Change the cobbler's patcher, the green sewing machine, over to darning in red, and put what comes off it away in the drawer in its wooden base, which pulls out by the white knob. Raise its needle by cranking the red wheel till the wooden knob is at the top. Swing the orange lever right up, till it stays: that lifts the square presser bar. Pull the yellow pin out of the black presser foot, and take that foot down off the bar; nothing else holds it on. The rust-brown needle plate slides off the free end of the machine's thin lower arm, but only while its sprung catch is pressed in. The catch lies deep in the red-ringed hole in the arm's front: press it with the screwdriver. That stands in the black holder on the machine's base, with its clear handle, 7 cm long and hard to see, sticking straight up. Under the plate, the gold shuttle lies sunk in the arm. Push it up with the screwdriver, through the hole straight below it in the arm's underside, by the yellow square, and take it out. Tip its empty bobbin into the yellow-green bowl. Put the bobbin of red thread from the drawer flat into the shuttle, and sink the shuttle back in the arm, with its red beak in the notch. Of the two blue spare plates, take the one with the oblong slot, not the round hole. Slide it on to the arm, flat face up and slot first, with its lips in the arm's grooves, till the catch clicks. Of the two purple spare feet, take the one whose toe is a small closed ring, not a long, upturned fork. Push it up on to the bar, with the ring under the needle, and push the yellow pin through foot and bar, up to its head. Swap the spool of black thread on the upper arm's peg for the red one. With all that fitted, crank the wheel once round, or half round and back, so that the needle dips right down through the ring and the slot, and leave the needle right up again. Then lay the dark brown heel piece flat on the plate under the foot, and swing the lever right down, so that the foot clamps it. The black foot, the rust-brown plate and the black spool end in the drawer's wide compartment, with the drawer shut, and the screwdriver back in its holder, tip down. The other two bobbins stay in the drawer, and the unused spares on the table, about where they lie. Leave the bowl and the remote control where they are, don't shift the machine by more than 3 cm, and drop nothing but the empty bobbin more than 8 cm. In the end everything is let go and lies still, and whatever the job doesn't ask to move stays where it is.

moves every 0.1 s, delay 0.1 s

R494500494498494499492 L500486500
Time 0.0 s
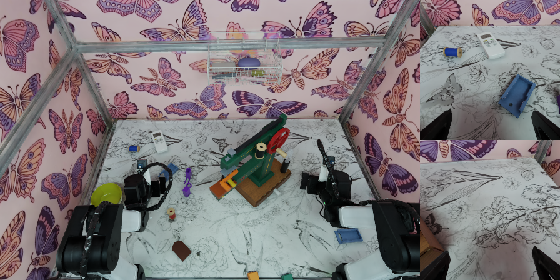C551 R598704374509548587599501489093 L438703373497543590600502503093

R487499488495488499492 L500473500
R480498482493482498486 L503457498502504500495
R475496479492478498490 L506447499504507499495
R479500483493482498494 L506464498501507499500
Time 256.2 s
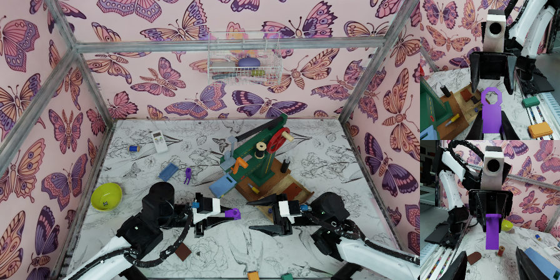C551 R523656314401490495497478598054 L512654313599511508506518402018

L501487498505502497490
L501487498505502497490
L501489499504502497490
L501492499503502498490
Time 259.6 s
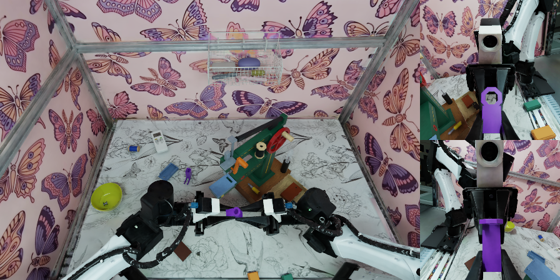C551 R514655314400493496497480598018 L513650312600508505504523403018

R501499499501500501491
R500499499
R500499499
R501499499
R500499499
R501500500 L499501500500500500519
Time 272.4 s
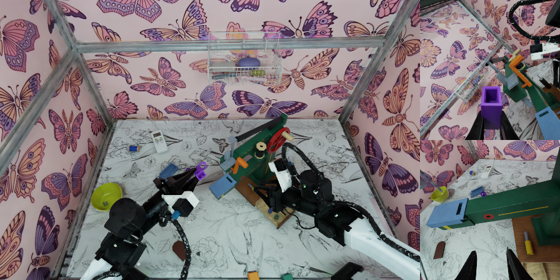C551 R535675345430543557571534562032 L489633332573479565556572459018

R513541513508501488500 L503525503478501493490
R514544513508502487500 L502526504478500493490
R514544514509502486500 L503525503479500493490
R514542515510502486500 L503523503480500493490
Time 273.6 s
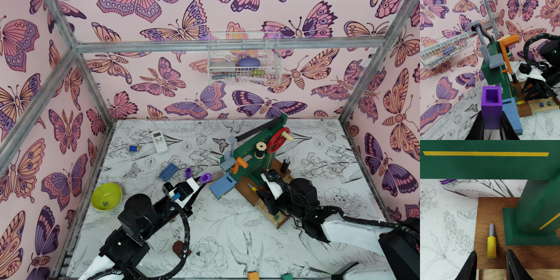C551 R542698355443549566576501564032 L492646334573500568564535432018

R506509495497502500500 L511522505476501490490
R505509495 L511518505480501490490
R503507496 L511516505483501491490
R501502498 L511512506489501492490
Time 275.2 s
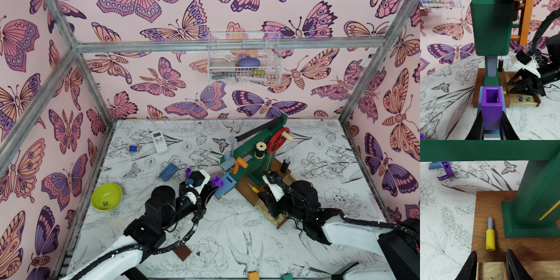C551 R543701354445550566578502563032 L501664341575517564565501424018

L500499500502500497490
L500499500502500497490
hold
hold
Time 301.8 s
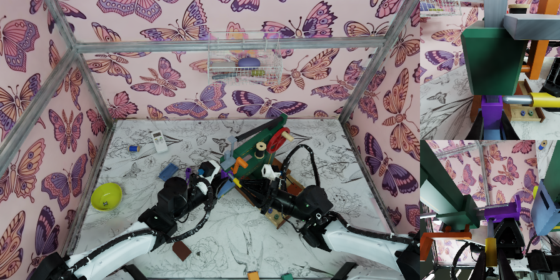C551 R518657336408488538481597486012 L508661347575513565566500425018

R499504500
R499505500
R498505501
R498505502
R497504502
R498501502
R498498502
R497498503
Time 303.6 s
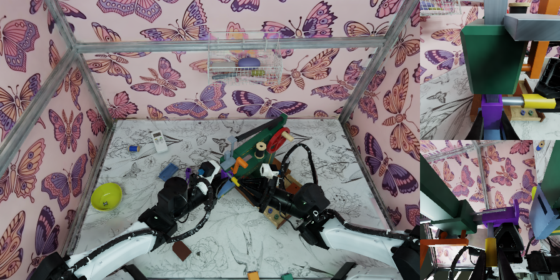C551 R517657338408489538482597484012 L508662347575514565566500425018

R500498500
R500498500
R500498500
R500498500
hold
R499499502
R497499503
R496498505
R496498505
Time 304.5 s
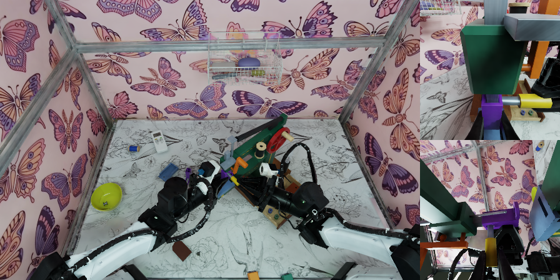C551 R517657339408489538482597484012 L508662347575514565566500425018

R495498505
R495498506
R495499506
R495499505
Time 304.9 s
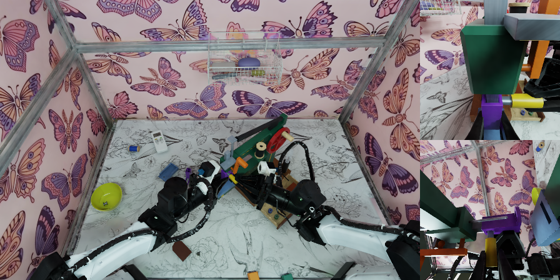C551 R515657340408489538482597484012 L508662347575514565566500425018

R496499505
R496500505
R497500503
R498500502
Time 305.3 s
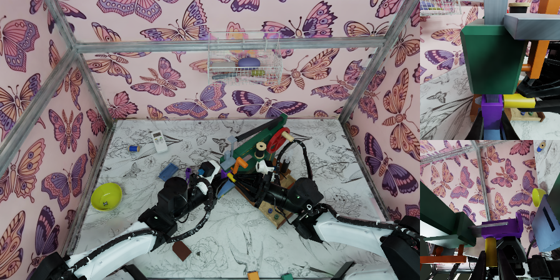C551 R514657341408489538482597484012 L508662347575514565566500425018

hold
hold
R499500501500500500519 L500499500501500499514
R499500501500500500519 L500499500501500500510
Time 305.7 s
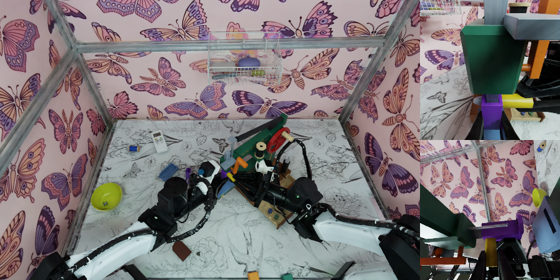C551 R514657342408489538482597484012 L508662347575514565566500425018

R499500500500500500515 L500499501500500500508
L498508502497499502500
L498508502498499502500
L498508502498498502500
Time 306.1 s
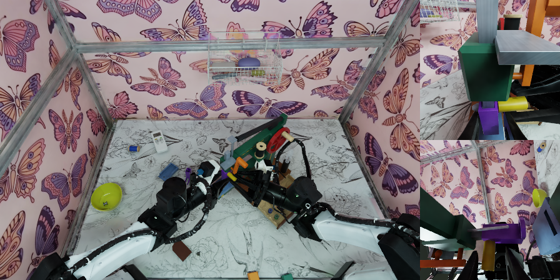C551 R514657342408489538482597484030 L509659346576510564564500423028

R506500501 L494509499498498502500
R512501502 L489510497498498502500
R519502498 L480511490498498502500
R524502492 L473513483497498503500
R527501483503499497500 L471519481495495504500
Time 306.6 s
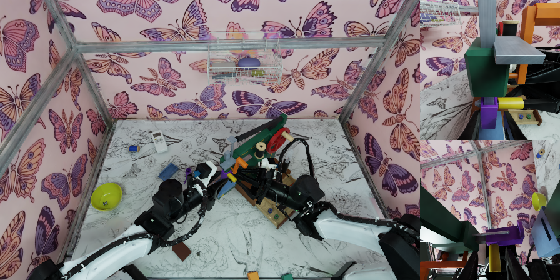C551 R516657345409489540482597485030 L507658345576508564564500424028

R528500479506499494500 L473527481493493505500
R522502482508500491500 L476535488491488506505
R515508487508501488500 L477540495489484507505
R510514492509502485505 L479540499488482507505
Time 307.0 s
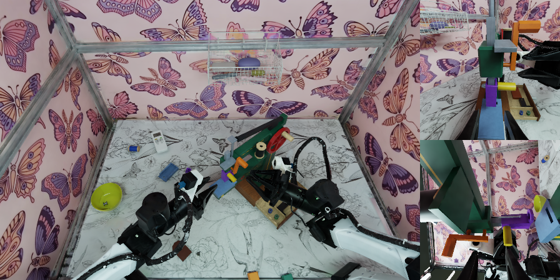C551 R526652340410486541483598495030 L498656338573504569569501427031

R510516495510503483505 L477539502488481506500
R510512496511504483500 L474540503489478506505
R509508496511503484500 L472541503489477506500
R508504497512503485500 L472540503489477506505
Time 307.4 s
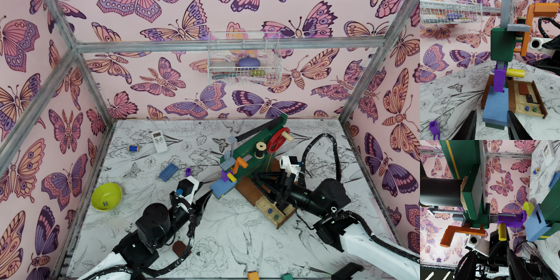C551 R529653339410493543496600507034 L494660336562507578578498438037

R508501500513504485500 L472538504489477505500
R509499500515504485500 L471538504489477505505
R510498500516505484500 L470540504490476505500
R509498500515505485505 L469539503490477506505
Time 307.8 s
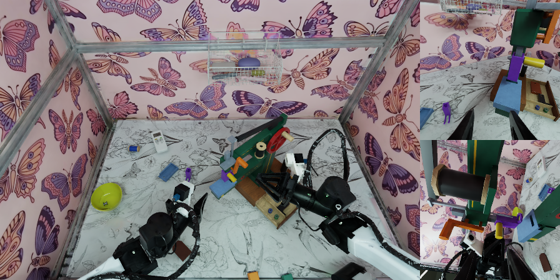C551 R531652339411499545509597521034 L489665336548511587588495452042

R508498501513505486505 L470537503491478506500
R509499502513505486505 L470535502491477506505
R510498502514506485500 L470537501492476506500
R510497502515506484500 L470537500492477506500
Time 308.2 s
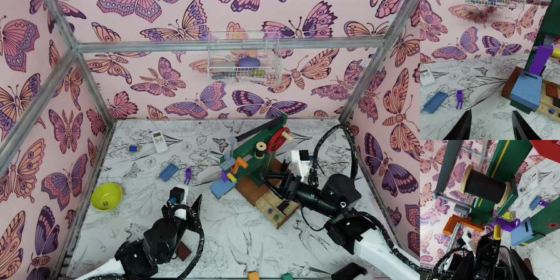C551 R533650339412502548520592533039 L484669336534515593594492466047

R510495502515506484500 L470538501492477507500
R508497502514505485500 L469537501493477508500
R508499501512505486500 L469537500494476508500
R508499501513505485500 L470536500495477508505
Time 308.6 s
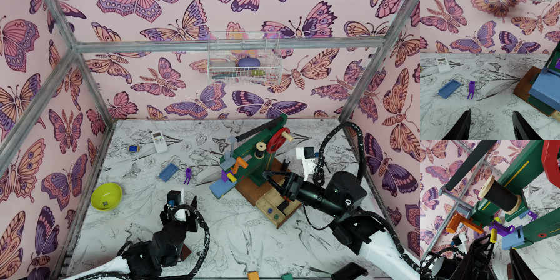C551 R536647339415506553535581547040 L478675336516519597598490486049

R509496501514506484500 L471534499496478508505
R509494502515505485505 L469533499497477508500
R508495501514505486505 L469532499497476507500
R507497501513505485500 L469531499498477507500
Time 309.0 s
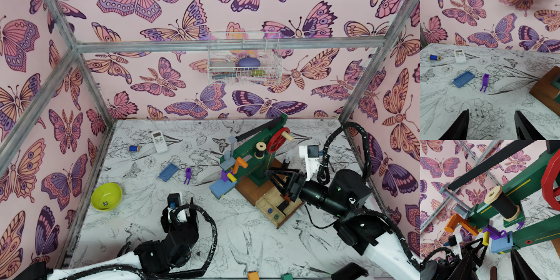C551 R538645340419509558548568555043 L474682337498523597600491504053

R507496501513505485500 L469527500499478507500
R507494501514505485500 L469527501500477507500
R507494501514505484500 L467527503500475506500
R506495501513504485500 L468532503500477507500
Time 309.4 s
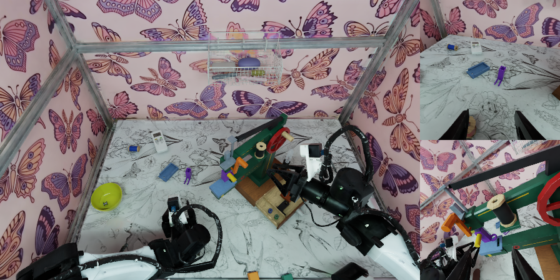C551 R540644341423512563559553561044 L469691338481526595597494522053

R506495502512504486500 L469533501500480507500
R506495503513505485500 L475530498501486506500
R505495504515505484500 L481525497502490505500
R503496502511504488500 L484514497503493505500
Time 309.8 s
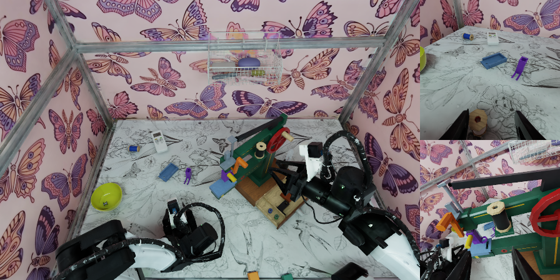C551 R541642342427513567566538565044 L465702339467528590593497535053

R503496504512505487500 L484507496503494506500
R503496506514506486500 L482502495502495508500
R500495509515506485500 L480502494500495510500
R499495512514506486500 L479504493499495512500
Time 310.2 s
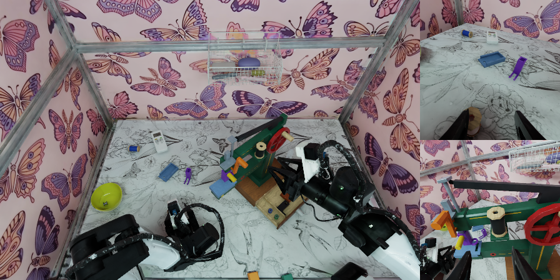C551 R541641344432514572573518566045 L466704340467528590592490537053

R499494510511505491500 L478505492499495512500
R499492509508504496500 L480505493498496512500
R498490507506502499500 L485504494498498510500
R495491507504501501500 L491502496498499507500
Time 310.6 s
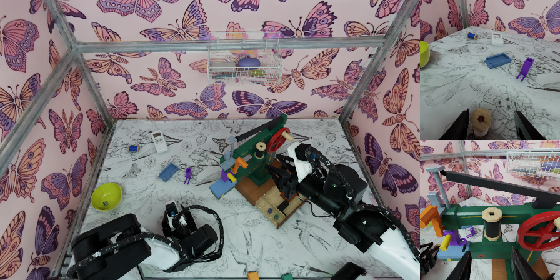C551 R541642346436516575576505565045 L463705339463526589592494540053

R494491507504501501500 L496501498499500504500
R494490507504500502500
R495490505504500502500
R497489503504500503500
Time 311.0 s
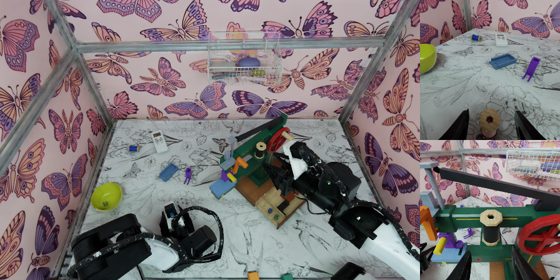C551 R539643349437517576577502564045 L461705338460524589591498541053

R498488501503500503500
R499488500503500503500
R499490500502500503500
R499491500502500503500
